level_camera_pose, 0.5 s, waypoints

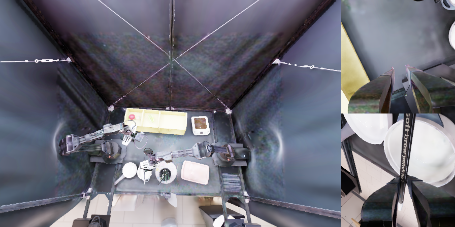R -177 1142 68, -48 81 -33, 82 55 15, 5. L -250 1021 279, 20 98 -8, -35 0 -94, 14. Camera 1248, 2 90 44, 100 -2 0
R456786267452581467582555515005 L437755320520598492465500406014

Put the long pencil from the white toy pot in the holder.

R466750266438566459540573556000 L437755320520598492465500406013
